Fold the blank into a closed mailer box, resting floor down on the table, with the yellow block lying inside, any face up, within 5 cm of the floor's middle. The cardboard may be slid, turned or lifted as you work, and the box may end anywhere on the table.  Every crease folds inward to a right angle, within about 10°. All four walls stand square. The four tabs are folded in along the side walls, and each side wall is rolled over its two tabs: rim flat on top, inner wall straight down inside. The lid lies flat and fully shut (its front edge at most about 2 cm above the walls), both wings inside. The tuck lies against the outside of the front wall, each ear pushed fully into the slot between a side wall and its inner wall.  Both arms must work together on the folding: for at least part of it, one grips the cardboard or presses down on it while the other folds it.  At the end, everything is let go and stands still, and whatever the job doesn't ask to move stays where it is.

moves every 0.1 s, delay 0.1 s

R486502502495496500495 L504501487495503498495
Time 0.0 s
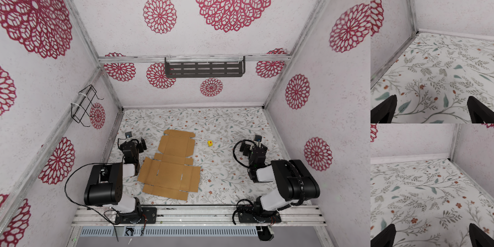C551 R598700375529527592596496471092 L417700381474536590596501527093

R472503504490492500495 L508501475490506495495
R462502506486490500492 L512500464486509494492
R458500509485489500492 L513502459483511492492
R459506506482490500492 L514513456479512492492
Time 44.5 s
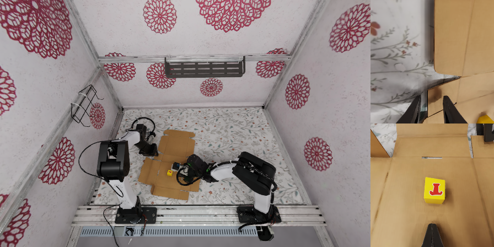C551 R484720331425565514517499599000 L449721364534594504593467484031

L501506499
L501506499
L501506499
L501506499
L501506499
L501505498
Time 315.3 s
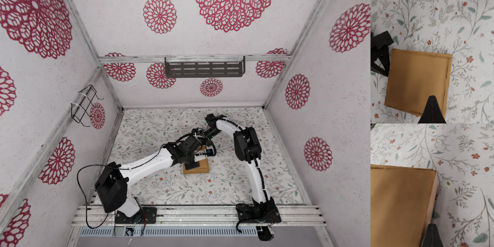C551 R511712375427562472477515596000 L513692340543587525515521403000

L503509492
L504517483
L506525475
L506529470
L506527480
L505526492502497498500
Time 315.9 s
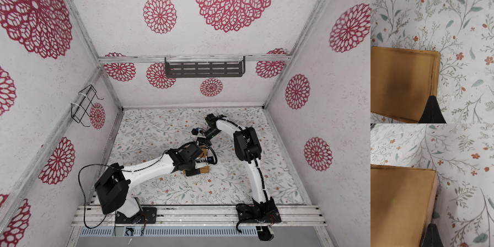C551 R511712375427562472477515596000 L514699333541588522512519403000

L504528500503497497500
L504530501503497498500
L503526501502497499500
L503524502
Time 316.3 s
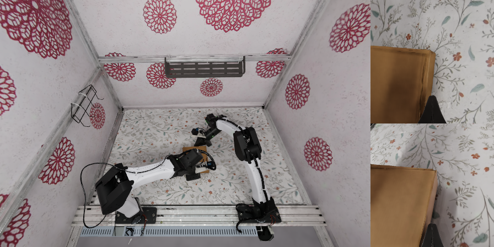C551 R511712375427562472477515596000 L514706332543587524514520403000

L503522501
L501525500
L499526499
L499524499
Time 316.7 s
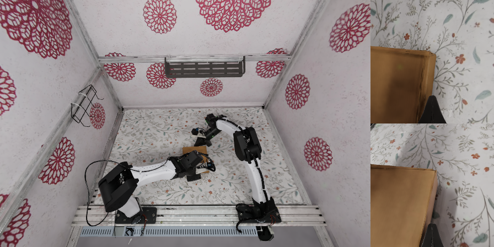C551 R511712375427562472477515596000 L515710332544586525515521403000

L499518501
L499515502
L498513503
L497514502
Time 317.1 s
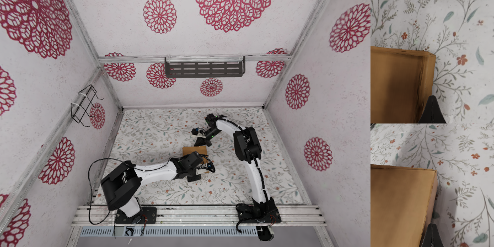C551 R511712375427562472477515596000 L516712333545586525515521403000

L496513503
L496512505
L496511505
L497511505
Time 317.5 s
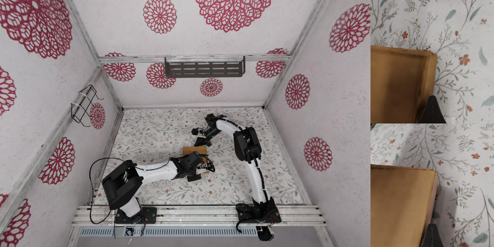C551 R511712375427562472477515596000 L515713334544586526515521403000

L499509503
L499508502
L500508502
L500507502
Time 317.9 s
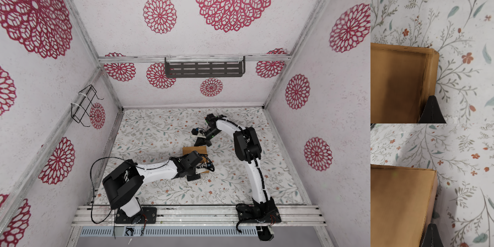C551 R511712375427562472477515596000 L515714334543586526515521403000

L500507502
L500507502
L500507502
L500507502
L500507502
L500507502
L500506501
L499504501
L499502501
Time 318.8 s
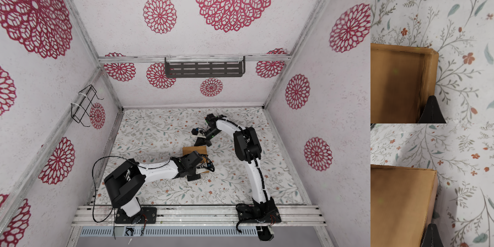C551 R511712375427562472477515596000 L515715335543587525515521403000

L499502500
L498502500
L498502500
L498502500
L498502500
L498502500
L498502500
L498502500
L498503500
L498503499
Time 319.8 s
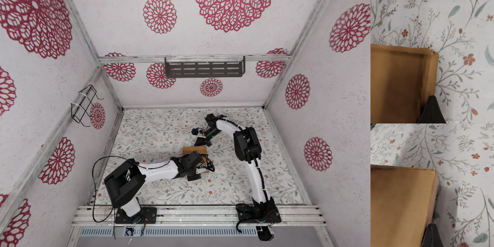C551 R511712375427562472477515596000 L516715335544586526515521403000

R500500499 L498502500
R500500498 L498502502
R500500498 L498501503
R501500497 L499501504
R501500496 L500500504
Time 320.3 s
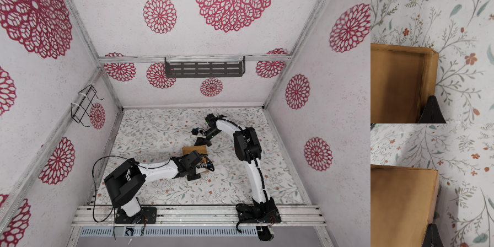C551 R511712375427562472477515596000 L515716335543586526515521403000

R501500496 L500499505
R501500496 L501498504
R501500496 L501497504
R501501495 L501497504
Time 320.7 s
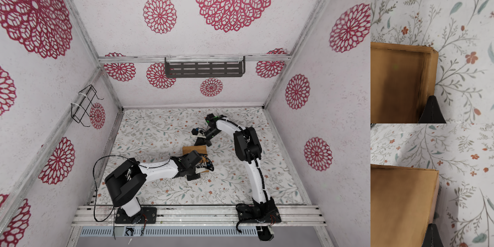C551 R511712375427562473477514596000 L515716336543587525515520403000

R501501496 L501497504
R501501496 L501497504
R501501496 L501497504
R501501496 L502497504
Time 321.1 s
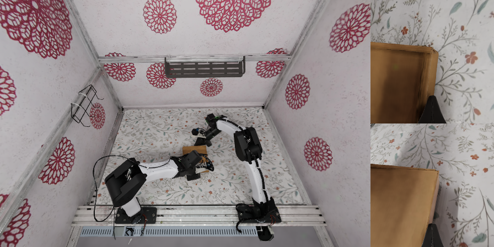C551 R511712375427562473477514596000 L515716335543587525515520403000

R501501496 L501497504
R501501496 L501497504
R501501496 L501496504
R501501496 L501496504
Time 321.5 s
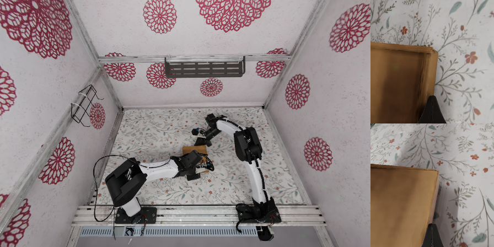C551 R511712374427562473477514596000 L515716335543587524515520403000

R501501496 L501496504
R501501496 L501496505
R500501497 L502496505
R500500497 L502496505
R500500498 L502496506
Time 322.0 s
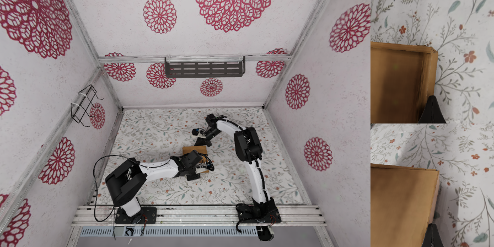C551 R511712374427562473477514596000 L515716335543587523514519403000

R500500498 L502496506
R500500497 L502496506
R500500498 L502496506
R500501497 L502496506
R500500498 L502496506
R500501497 L502496505
R500500498 L502496505
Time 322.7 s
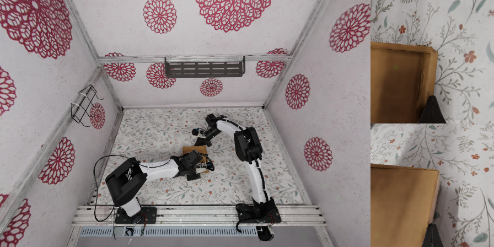C551 R511712374427562473477514596000 L515716335542588523514519403000

R500500498 L502494506
R500500497 L502492506
R500500497 L502490506
R500500497 L502488507
R500500497 L502487507
R500500497 L502486507503500498500
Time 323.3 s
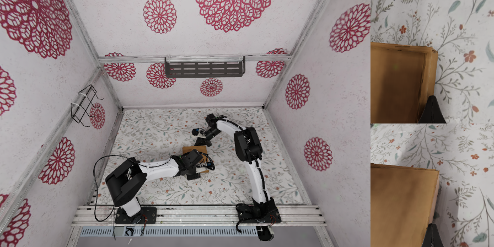C551 R511712374427563474477514596000 L515716335542588522514518403000

R500500496 L502485507503499498500
R500500496 L502484507503499498500
R500500496 L503483507504499497500
R500500496 L503482507504499497500
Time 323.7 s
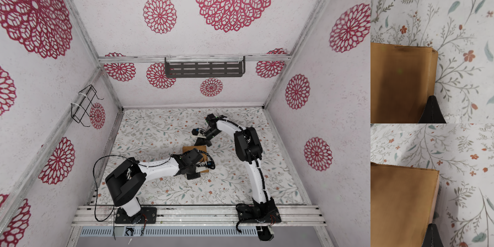C551 R511712375427563474477513596000 L515715335541589521513517402000

R500500496 L503481508504499497500
R501500496 L502479508504499497500
R501500496 L503481508504499496500
R501500496 L503482508505499496500
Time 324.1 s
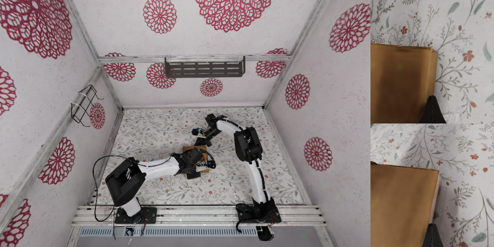C551 R511712375427563474477513596000 L515714335540589521513517402000

R500500496 L503483508505499496500
R500500496 L503483508505499496500
R500500496 L503483508505499496500
R501500496 L503483508505499496500
R500500496 L503483508505499496500
R500500496 L503483508505499496500
R500500496 L503483508505499496500
R500500496 L503483508505499496500
R501500496 L503485508505499496500
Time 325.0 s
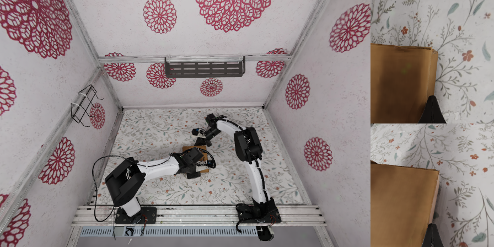C551 R511712375427563474477513596000 L514713335540589521513517402000

R501500496 L503489507504499497500
R500500496 L503494507503499498500
R500500496 L502497506503499499500
R500500496 L502498506503499499500
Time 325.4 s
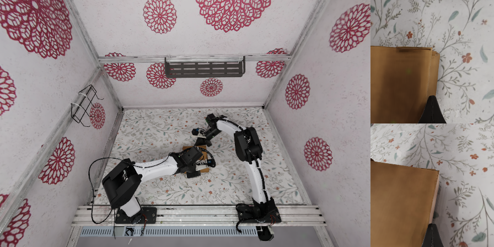C551 R511712375427563474477513596000 L515710336542588522513518403000

R500500496 L502498506503499499500
R500500496 L502498506503499499500
R500500496 L502498506503499499500
R500500496 L502498506503499499500
R500500496 L502498506503499499500
R500500497 L502498506503499499500
R500500497 L502498506503499499500
R500500497 L502498506502499499500
R500500497 L502498505
R500500497 L501496505500499498500
R500500497 L501494505497499497500
R500500498 L501489505494499495500
R500500498 L501485505491498494500
R499500497 L501483505489498494500
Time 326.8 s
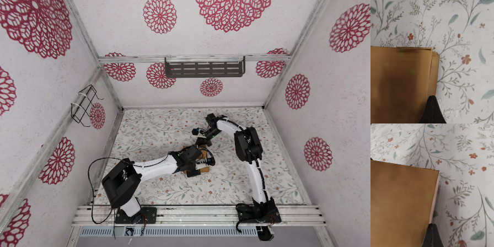C551 R511712375427563475477513597000 L515708336545587519514515402000

R498501496497499500500 L500483503488498494500
R498501495497499501500 L500482503485498493500
R498501495496499501500 L499483503483498493500
R497501494496499501500 L499485502481498494500
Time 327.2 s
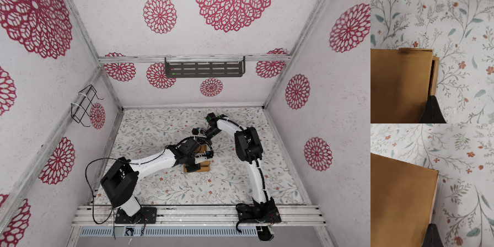C551 R512712376428565476478511597000 L516701339551585511515504401000

R497501495496499501500 L498489501480498494500
R497501495495499502500 L497496499477498496500
R496501496496499502500 L497504495474499497500
R496502496496499502500 L496510491471500499500
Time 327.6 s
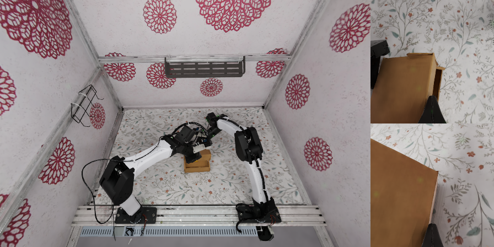C551 R512712376428565475478512597000 L518688345561579507519494402000

R496503497497499502500 L494515486468500500500
R496504498497499503500 L493517483466500501500
R495504499498500503500 L492516482465500501500
R495505499498500503500 L492516481465500502500
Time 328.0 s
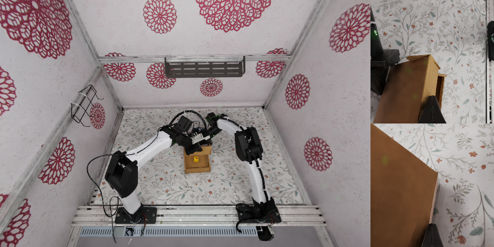C551 R512711375429565474478514596000 L519682351568573498519480404000

R495505500499500503500 L492517479466500502500
R495505501499499503500 L493520476467500503500
R495506502 L495520475469500503500
R495506503 L496520476470500503500
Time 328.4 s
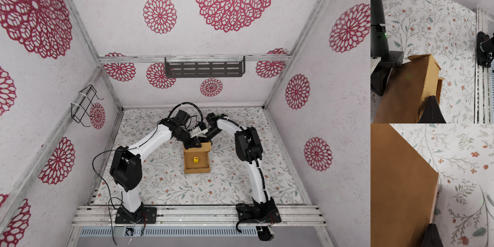C551 R512711374429564473478516596000 L518679354571569490519467408000

R495506504501500503500 L496519477471500503500
R494506506502500503500 L497519478473501503500
R494507506503500503500 L497518479474501503500
R494507507503499503500 L498517480474501503500
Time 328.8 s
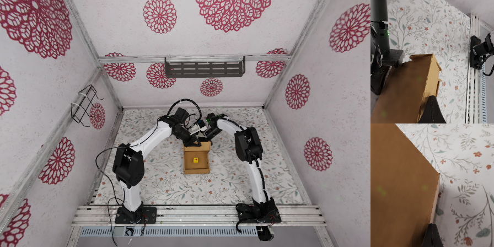C551 R512710373428564471478518596000 L517678355573567485520458411000

R495507507503499503500 L498518479477501503500
R495507507504499503500 L498519478479501503500
R495508508504499503500 L499520477480501503500
R494508508504499503500 L499521477481501504500
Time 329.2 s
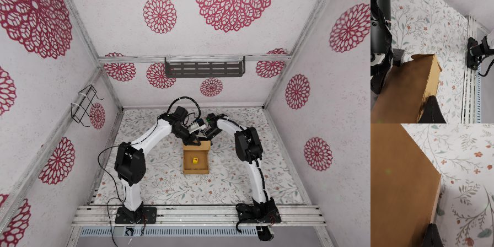C551 R512710373428563471478519596000 L517677356573566482520454413000

R495508508504499503500 L500521476481501504500
R495508508504499503500 L500521476481502504500
R495508508504499503500 L500521476481502504500
R495508508504499503500 L500521476481502504500
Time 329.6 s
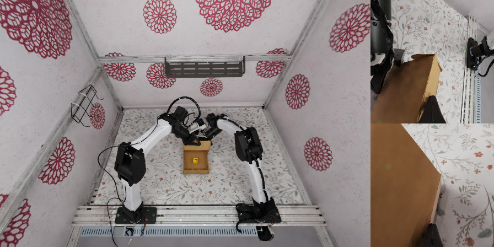C551 R512710373428563471478519596000 L517677356573566482521454414000

R495508508504499503500 L500521476481502504500
R495508508504499503500 L500521476481502504500
R495507508504500503500 L500521476481502504500
R496507508504500502500 L499520478483502504500
R498505508504500501500 L498516481486501504500
R499505507503500500500 L498514484490501504500
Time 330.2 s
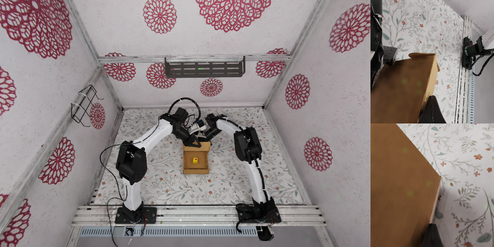C551 R511711373427562471477518596000 L517679354573564477520447417000

R500504507 L498514485490501504500
R500504507 L498514486491501504500
R500504507 L498514486491501504500
R500503507 L498514487492501504500
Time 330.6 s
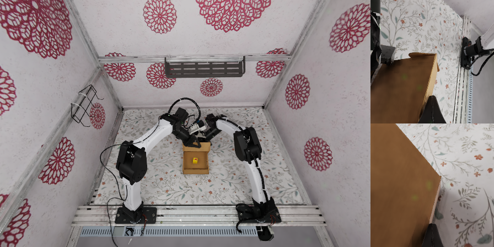C551 R511711373427562471476517596000 L517679353573564476520446418000

R500503507503501500500 L498514486492501504500
R500503507503501500500 L498514487492501504500
R500503507503501500500 L498514487492501504500
R500503507 L498514487492501504500
R500503507503501500500 L498514487492501504500
R501503507 L498514487492501504500
R501503505 L498513487492501504500
R502503504 L498510490494501503500
R503503502 L499506495497501502500
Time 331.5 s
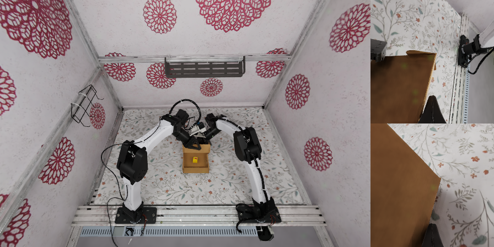C551 R510711375426562472476514596000 L517681351572563472520442421000

R503503500 L499503498
R504502499 L499502500
R504502499
R504502499
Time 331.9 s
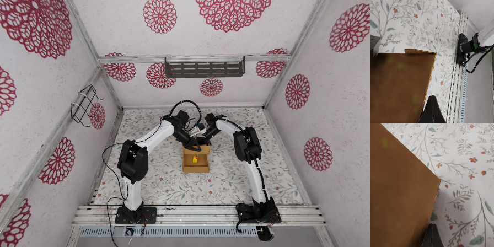C551 R510711375426562473476513596000 L517682350571563470520440423000

R504503499
R504503499498501498500
R504502499498501498500
R504502499498501498500
R504502499498501498500
R504502499
R504502499498501498500
R504502499496499501500
R503502499495497503500
R503502498493495505500
R503500496493494508500
R503497495493493509500 L500497503498498499500
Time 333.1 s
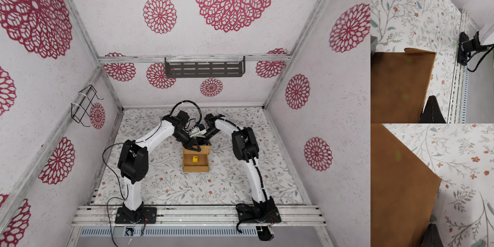C551 R509713376426559469473516595000 L517683350571564470520441422000

R503495494493493510500 L500495505496498498500
R503493494495495508500 L500493508493497497500
R504491494496497505500 L500490511491496496500
R504490494497499503500 L499487514488495495500
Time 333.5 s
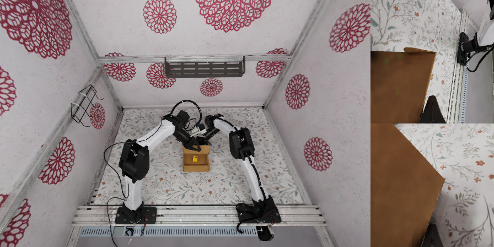C551 R509715376424553462466517593000 L517683351571563469521439424000

R504490494496500502500 L499485515486494494500
R504490494496500501500 L498485516485493494500
R503490493496500501500 L497485516484493494500
R503490493496500501500 L497486515484493494500
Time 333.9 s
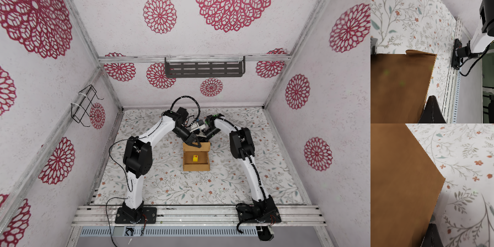C551 R510715376423552463466516593000 L518680355574558465522431431000

R502490493496500501500 L497488514484493494500
R502490493496500501500 L497490510486494495500
R502490493496500501500 L497491509487494496500
R502490493496500501500 L497491509488495497500
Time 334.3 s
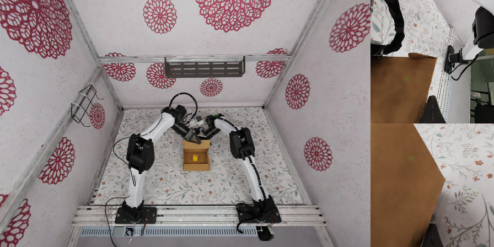C551 R510715376423552463466516593000 L518678359578551463522423440000

R502490493496500501500 L497492509489495497500
R502491494496500501500 L497492509490495497500
R502492496 L497492509490495497500
R501493498 L497493507491496497500
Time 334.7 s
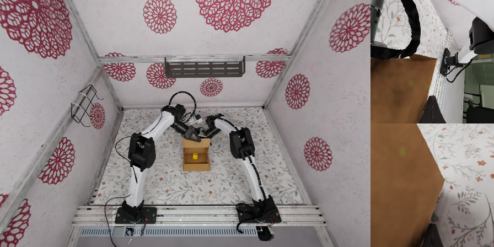C551 R510714375423551461466519592000 L518677362580547462523419447000

R500494500 L498494504493497497500
R500495501 L498494501494498498500
R500496502 L499494500495498498500
R500496503 L499494500495498498500
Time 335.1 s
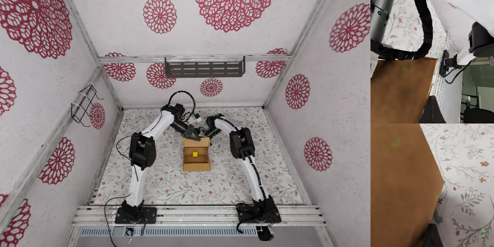C551 R511713374423550460466521591000 L517677363581546462523417449000

R500496503 L499494500496498498500
R500496503 L499494500496498498500
R500496503 L499494500495498498500
R500497503 L498494499495498498500
R500497503 L498494499495498498500
R500497503 L499494499496498498500
R500497503 L498494499496498498500
R500497503 L498494499496498498500
R500497503 L499497496498498498500
R500497503 L499499493500498498500
R500497503 L499497489503499498500
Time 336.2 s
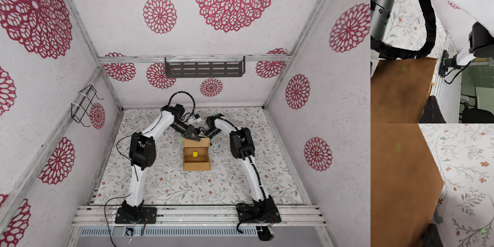C551 R511713374423549459466521591000 L517679363581545462524416451000

R500497503 L500488486508499497500
R500497504503500501500 L503478482512500495500
R500497505504500501500 L506469478515500493500
R499497505504500501500 L508466478517501492500
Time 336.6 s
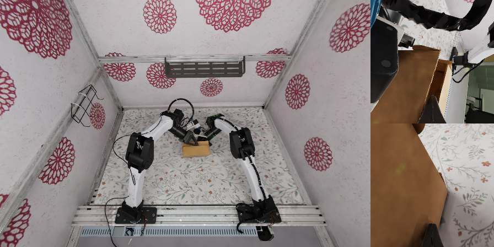C551 R511713373423549459466523591000 L514687360578552465530420448000

R499498506504500501500 L511467476517501491500
R499498506505500501500 L511469476516502491500
R499498506505500501500 L510472477516502491500
R499498506505500501500 L510472480515502491500
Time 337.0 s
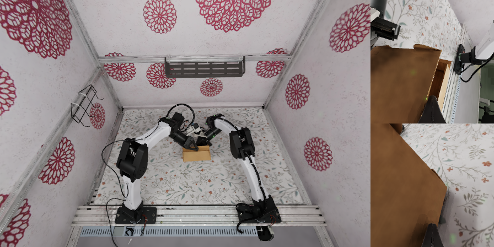C551 R511713373423549458466523591000 L514687353577558473531429437000

R499497507505500501500 L510473481515502491500
R499497507505500501500 L510473482514502491500
R499497507505500501500 L509473482513502491500
R499497507506500501500 L509474482513502491500
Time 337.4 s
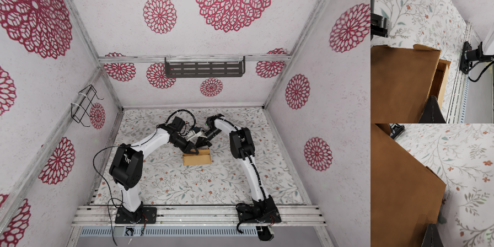C551 R511713373423549458466524591000 L515688348576561479531437429000

R499497508506500501500 L509474481513503491500
R499497507506500501500 L509474481513503491500
R499496508506500501500 L509474481513503491500
R499496508506500501500 L510474479514503490500
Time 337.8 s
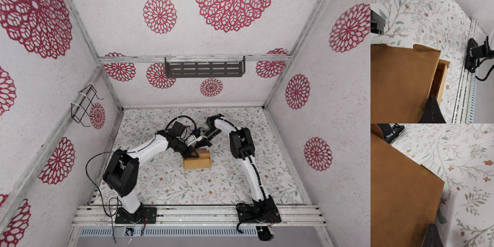C551 R511713372423548458466524591000 L515690344575564485532445423000

R499497508506500501500 L510474477514503490500
R499497508506500501500 L510472481512503490500
R499497508506500501500 L510470485511503490500
R499497508506500501500 L510470486510503490500
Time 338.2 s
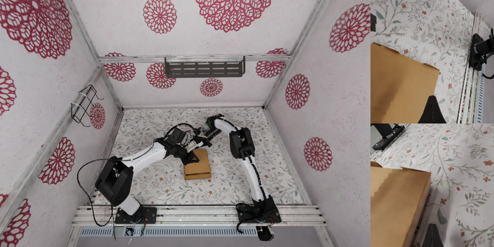C551 R511713372423548458466524591000 L515691339575566492531454417000

R499497508506500501500 L509472483508504491500
R499497508506500501500 L509472481507504491500
R499497507505500501500 L509472482506504491500
R499496506504500501500 L508472481506504491500
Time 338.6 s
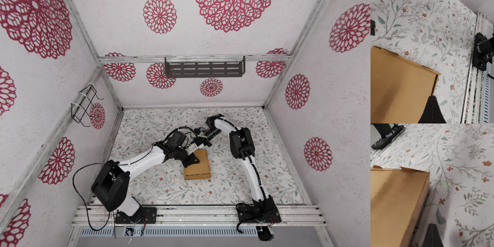C551 R511713373423549459466523591000 L515691337575566497532460414000

R499496504504499500500 L508472482506505491500
R499496504503499500500 L508472485504505490500
R500496504503500500500 L508473488503504490500
R500497503 L507474488502504490500
